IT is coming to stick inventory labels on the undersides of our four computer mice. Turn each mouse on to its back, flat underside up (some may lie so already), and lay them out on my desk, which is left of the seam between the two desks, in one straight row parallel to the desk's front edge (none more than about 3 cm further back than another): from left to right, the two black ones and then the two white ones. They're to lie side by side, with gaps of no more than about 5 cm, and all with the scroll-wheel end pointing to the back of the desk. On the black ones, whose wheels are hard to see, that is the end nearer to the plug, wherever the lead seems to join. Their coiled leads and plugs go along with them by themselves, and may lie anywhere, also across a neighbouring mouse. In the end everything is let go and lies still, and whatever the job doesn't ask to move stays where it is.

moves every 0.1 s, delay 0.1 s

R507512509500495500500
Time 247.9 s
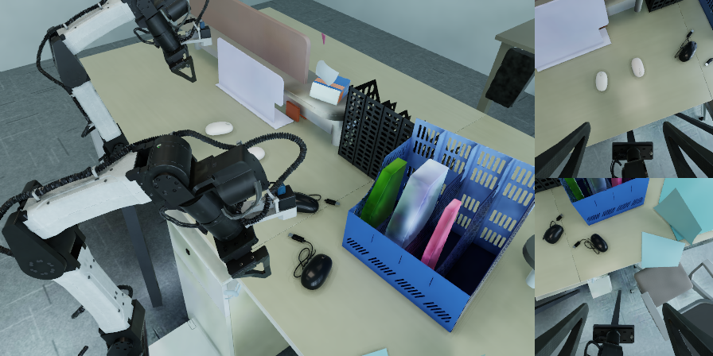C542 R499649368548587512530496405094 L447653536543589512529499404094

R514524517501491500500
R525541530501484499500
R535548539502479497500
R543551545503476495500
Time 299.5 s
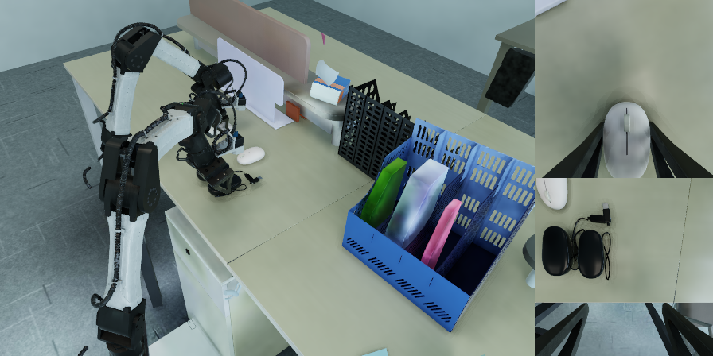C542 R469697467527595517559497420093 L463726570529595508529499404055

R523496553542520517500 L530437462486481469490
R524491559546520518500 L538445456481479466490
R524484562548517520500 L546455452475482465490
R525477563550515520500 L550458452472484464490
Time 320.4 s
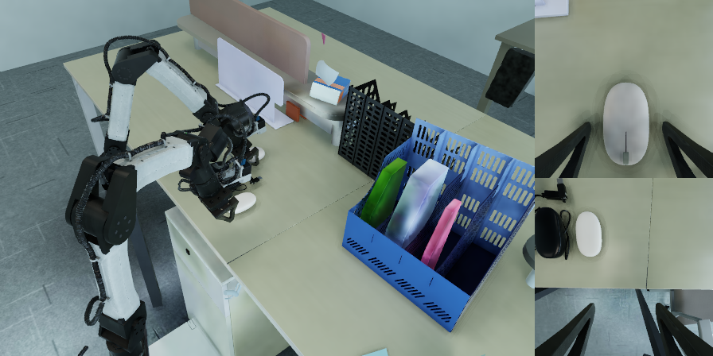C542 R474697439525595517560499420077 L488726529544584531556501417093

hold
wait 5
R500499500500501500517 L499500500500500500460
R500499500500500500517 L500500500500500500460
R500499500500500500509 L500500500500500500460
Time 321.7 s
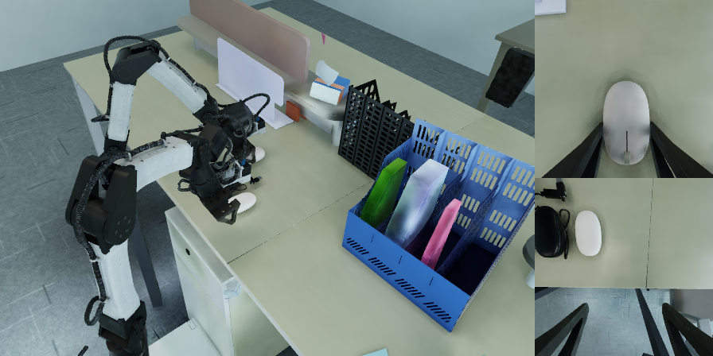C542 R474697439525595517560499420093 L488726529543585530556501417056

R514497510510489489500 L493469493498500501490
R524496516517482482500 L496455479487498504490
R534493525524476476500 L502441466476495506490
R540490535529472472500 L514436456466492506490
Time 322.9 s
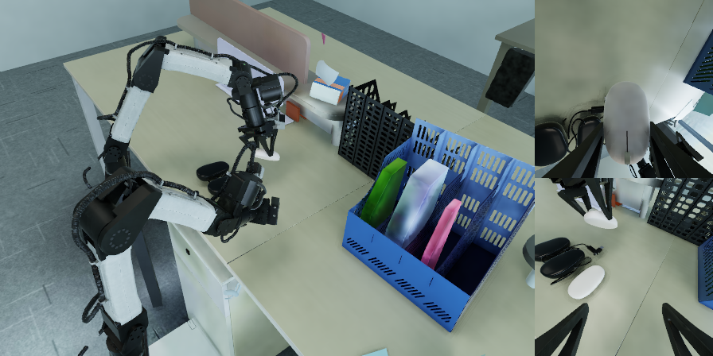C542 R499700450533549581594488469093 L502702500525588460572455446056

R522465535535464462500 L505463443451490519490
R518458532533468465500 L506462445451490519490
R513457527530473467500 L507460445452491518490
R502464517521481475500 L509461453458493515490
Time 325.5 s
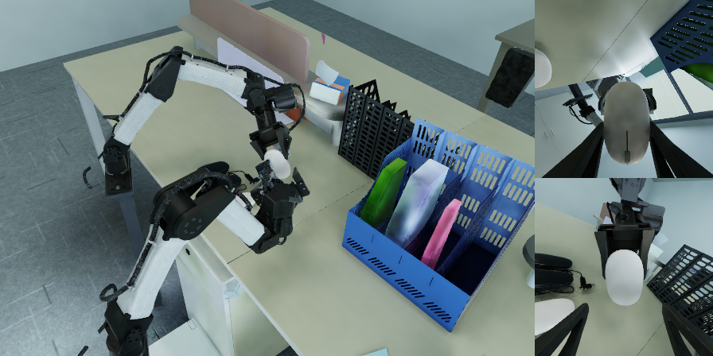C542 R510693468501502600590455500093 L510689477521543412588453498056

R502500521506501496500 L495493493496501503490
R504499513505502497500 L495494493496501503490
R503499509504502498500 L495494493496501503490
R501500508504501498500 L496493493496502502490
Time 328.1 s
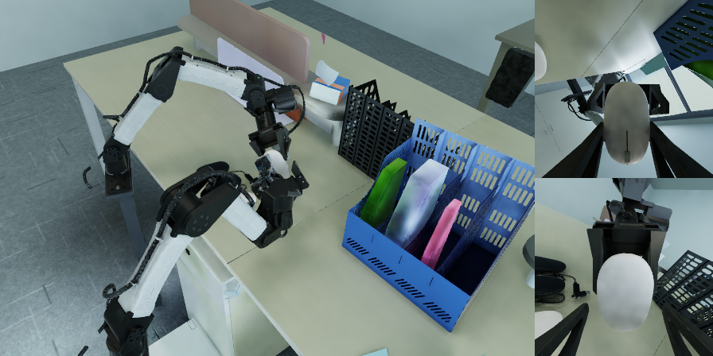C542 R511693474501499600588453498093 L509688475519540410590456499056

R499500503 L500497500
R499500503 L500497500
R499500503 L500497500
R499499503 L500497500
R499500503502500500460 L500497500
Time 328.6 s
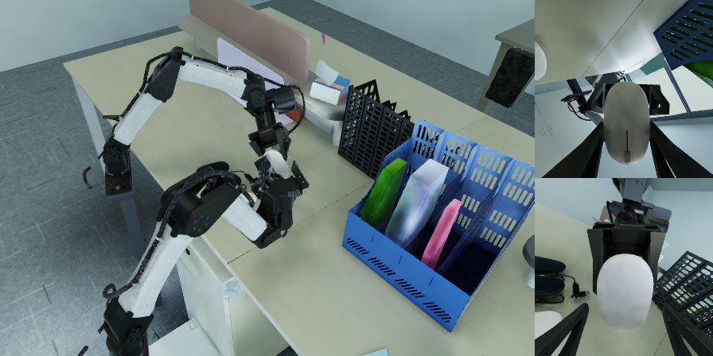C542 R511693474501498600588452498093 L509688475519540410590456499056

R499500503502500500460 L500497500
R499500503502500499460 L500497500
R500499502502501499460 L499498500
R500499502502501499460 L499498500
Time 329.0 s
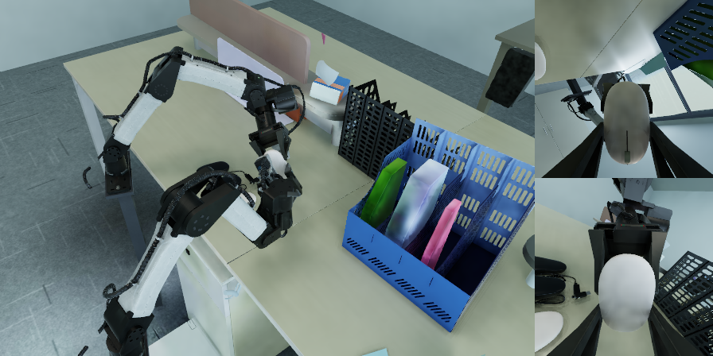C542 R510693474501498600588453499055 L509688475519540410590456499056

R500499502502501499460 L499498500
R500499502502501499460 L499498500
R500499502 L499498500
R500499502 L499498500
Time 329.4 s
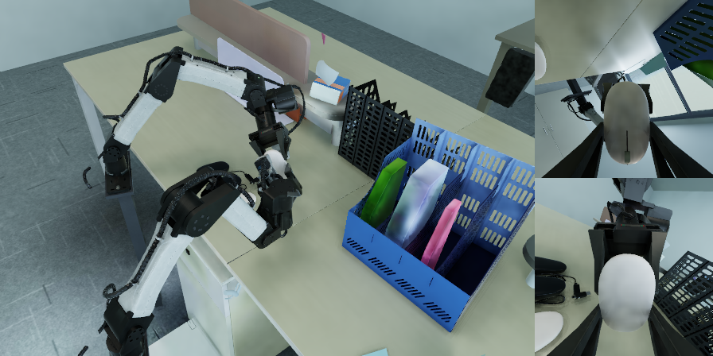C542 R510694474501498600588453498055 L509688475519540410590456499056

R500499502 L499498500
R501498502 L500497500
R501498501 L500497500
R501498501 L500497500
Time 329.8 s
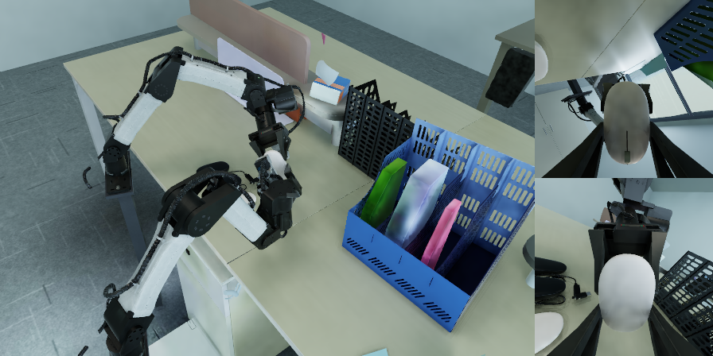C542 R510694474501497600588453498055 L509688475519541411590456499056

R501498501 L500496500
R501498501 L500496500
R501498501 L500497500
R501498501 L500496500
R501498501 L500496500
R501498501 L500496500
R501498501 L500497500
R501498501 L500496500499500499539
R501498501 L500496500499500499539
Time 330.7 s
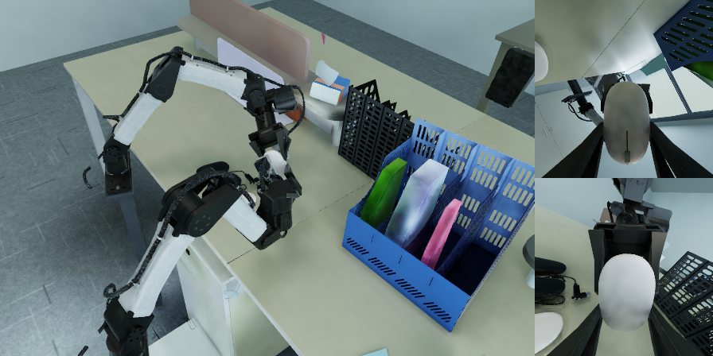C542 R510694474501497600588453498055 L509688475519541411590456499058

R501498501 L500497500499500499532
hold
R500500497
R499501497499497500490
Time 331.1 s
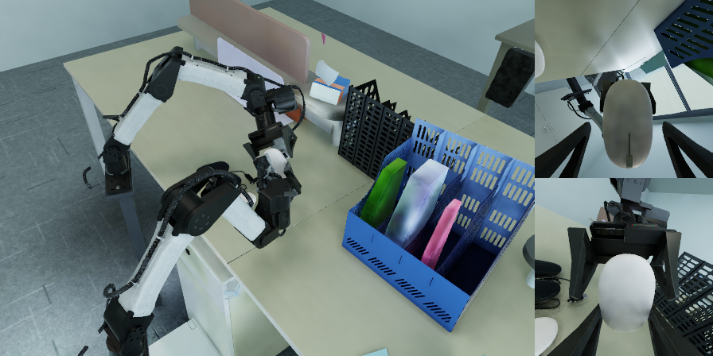C542 R510693475504496600588452495055 L509687474518539410590456499093

R499501497499497500490
R499501497499497500490 L498495514
R499500497499497501490 L495490527
R497503494493502506490 L490482541507500494500
R494506490487507511490 L487480554512500489500
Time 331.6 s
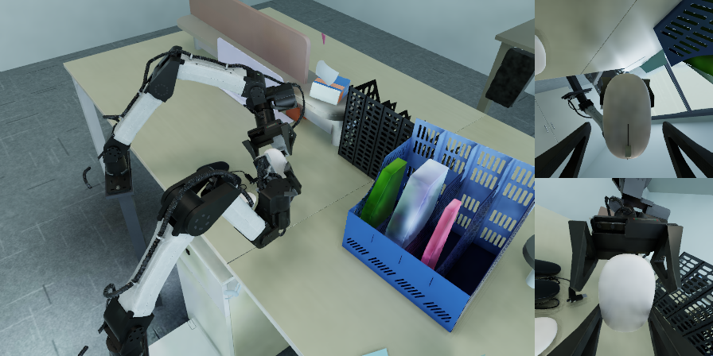C542 R511693475504496600587452494055 L508684477519539410589454499093

R490510485479513519490 L485489546516501488500
R485508480473518525490 L483495532519502488500
R485508477470521528490 L487500515515503491500
R485516473467523531490 L491503507511503495500
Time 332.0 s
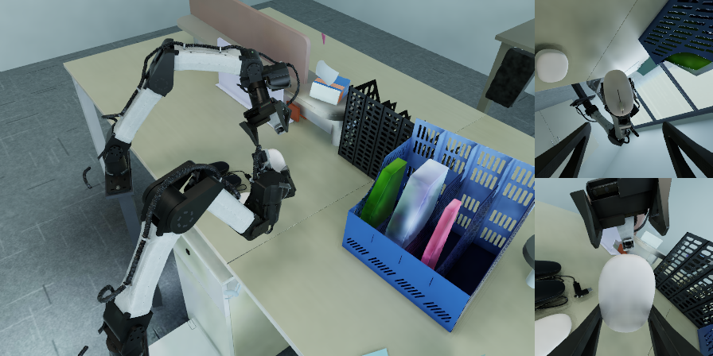C542 R509693474518513598592462488055 L506677490526546415582444495093

R485529468465525535490 L494511506507502499500
R483537465463527537490 L496516506505501502500
R483532465464527537490 L497516505504501503500
R482521464465528535490 L497515505504500503500
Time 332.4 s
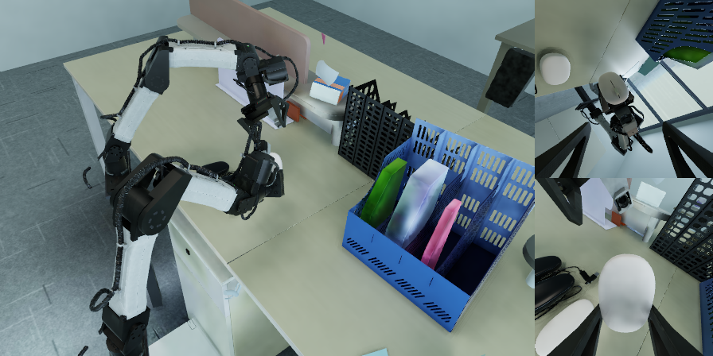C542 R505697470533547582594480474055 L505675490527548416579440491093

R480514461467528535490 L497515504504500503500
R477513458466529535490 L498515505504500503500
R474522456465529536490 L498514505504500503500
R470535453463529538490 L498514505504500503500
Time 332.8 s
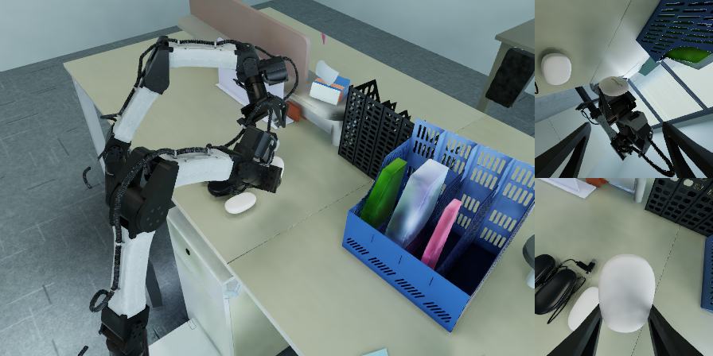C542 R504695467536574557588493453055 L505675490527548417580440490093

R465549448460529541490 L498514505503500502500
R463552445459530541490 L498514504503500502500
R464553448465525535490 L498514504503500502500
R465553451471521530490 L498514504503500502500
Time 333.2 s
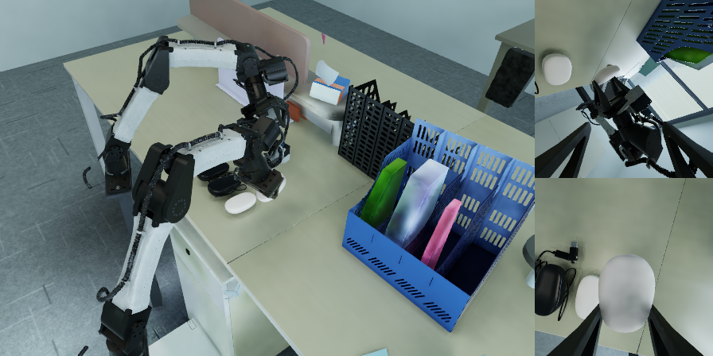C542 R502706464523594525574500432055 L505675491526549417580440490093

R468545458479514523490 L498513504503500502500
R475534469486509517490 L498512505503500502500
R481521477491506512490 L499510504503501501500
R482517479493504511490 L499509503503501501500
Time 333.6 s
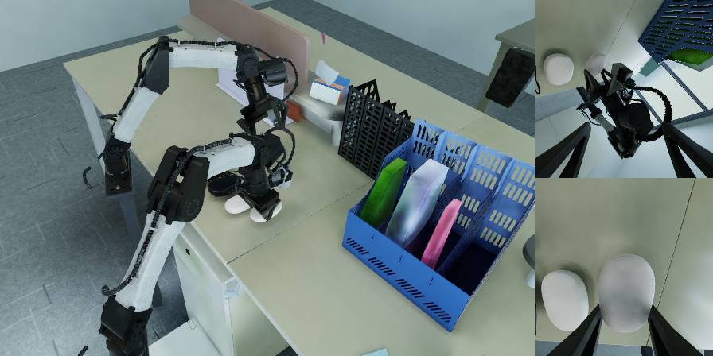C542 R498719458512599508565498424055 L504676491526549417580441490093

R482516478493504511490 L499509503503501501500
R482515479493503510490 L499509503503500502500
R484512481494503510490 L499509504
R485511482494503510490 L499509503
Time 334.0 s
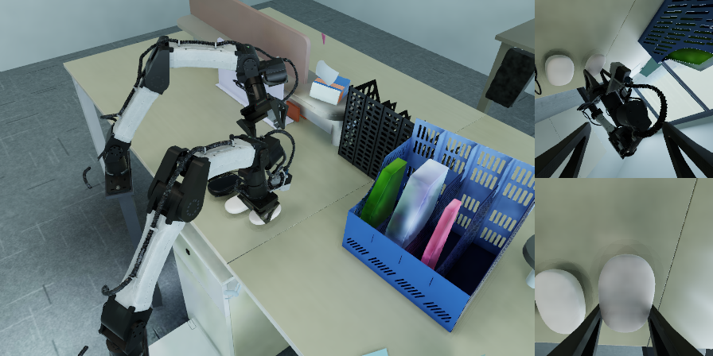C542 R498720457511599506564498423055 L504676491526550417580441490093

R484510482494503510490 L499508503
R485510482494503510490 L499508503
R485509482494503509490 L499508503
R485509482494502509490 L499508504
R485509482494502509490 L499508503
R485509482494502509490 L499508503
R485509482494502510490 L499508503
R485509482494502509490 L499508504
R485508483494502509490 L499508504
R485508483495502509490 L499508503
R486508483495502509490 L499508503
R486507483495502509490 L499508503
R486506485495502509490 L499508503
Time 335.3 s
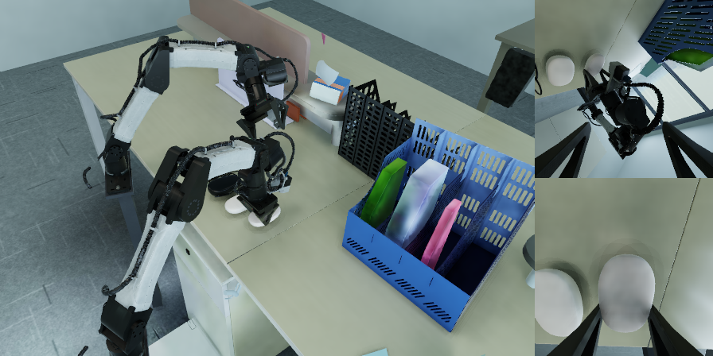C542 R497721457510599505564497423055 L504676491526550417580441490093

R486506485495502509490 L499508503
R486505485495502508490 L499508503
R486505486495502508490 L499508503
R487505486496502508490 L499508503
R487505485495502508490 L499508503
R487505485495502508490 L499507502
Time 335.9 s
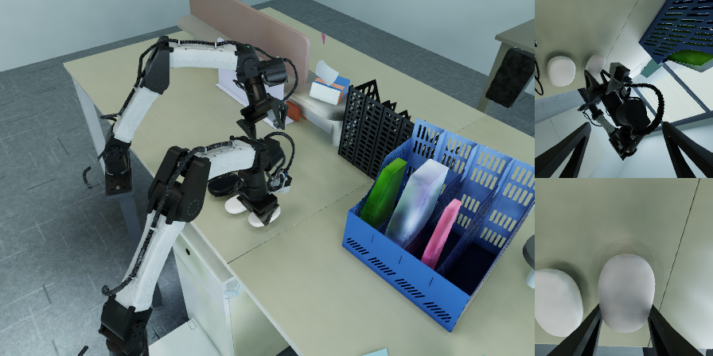C542 R497721457510599505564497423055 L504677491526551418580441489093

R487505485495502508490 L499505501
R487505485495502508490 L500505500
R487505486496502508490 L500505500
R487505486496502508490 L500505501
R487505485495502508490 L500505501
R487506485495502509490 L500504501
R487505485495502509490 L500504500
R487505485495502508490 L500504500
R487505486496502508490 L500504500
R487504486496502508490 L500505501
R487504486496502508490 L500504501
R487505486496502508490 L500505500
R484505483495502508490 L500504500
R482506480495502508490 L500504500
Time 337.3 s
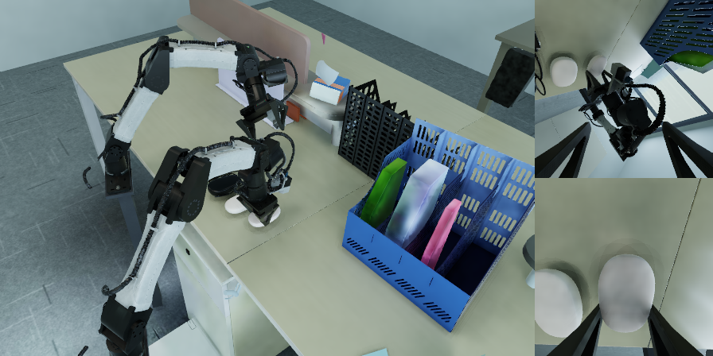C542 R497722456510599505564497423055 L504677491526552418581442488093

R485504483496502508490 L500505501
R490499490497502507490 L500504500
R490499490497502507490 L500505500
R490499490497502507490 L500505500
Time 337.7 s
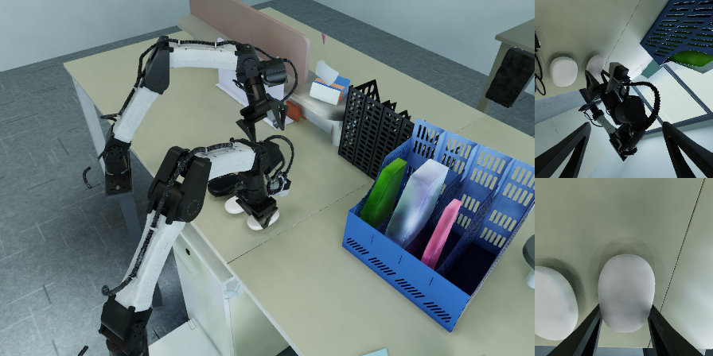C542 R496723455509600504564497423055 L504677491526552418581442488093

R491498491497502507490 L500504501
R491498491498502507490 L500505501
R491498491498502507490 L500504501
R491499491497502507490 L500505500
R490499491497502507490 L500505500
R490498491497502507490 L500504500
R491498491497502507490 L500505500
R491498491497502507490 L500504500
R491499490497502507490 L500505501
R490499490497502507490 L500504501
R490499489497502507490 L500505500
R487499487497502507490 L500504500
R485498484497502507490 L500504500
R487499487497502507490 L500504501
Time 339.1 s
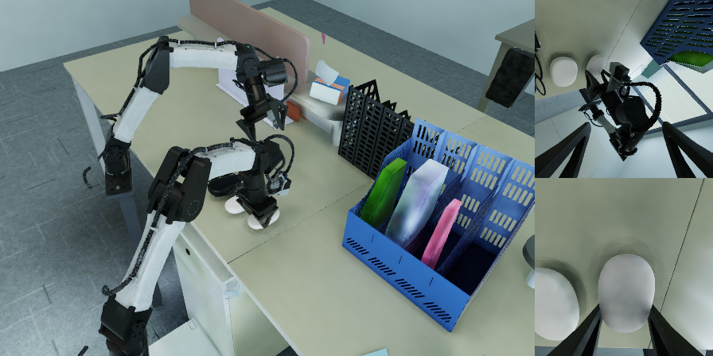C542 R497723456509599504564497423055 L504677491526552418581442488093

R490499489497502507490 L500505501
R490499489497502507490 L500505500
R490498490497502507490 L500504500
R490498490497502507490 L500504500
R490498490497502507490 L500504501
R490498490497502507490 L500505500
R490498490497502507490 L500505501
R490498490497502507490 L500504500
R490498491497501507490 L500505501
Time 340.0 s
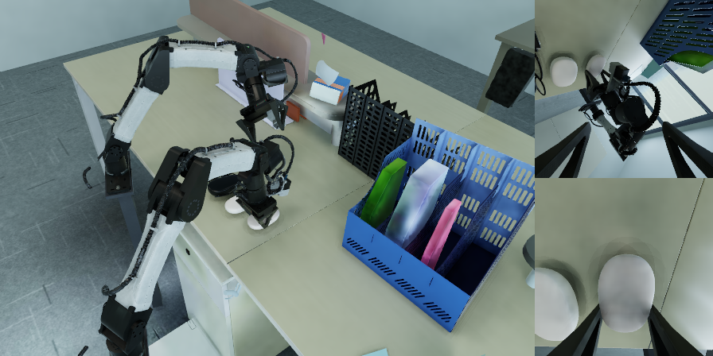C542 R496723455509599504563497423055 L504677491526552418581442488093

R490499492497501506490 L500504500
R491500493498500505490 L500504500
R493501493498500504490 L500504500
R493501493498500504490 L500504501
